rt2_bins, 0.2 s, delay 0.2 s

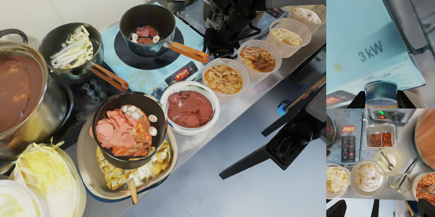R 267 -270 314, 46 2 -89, 1 -100 -1, 92. L 364 243 78, 25 15 -96, -47 -85 -26, 41. Camera 111 665 591, 34 -29 -89, -64 -76 0

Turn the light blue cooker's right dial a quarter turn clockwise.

0 128 128 128 128 128 128 0 128 128 127 128 129 128 112
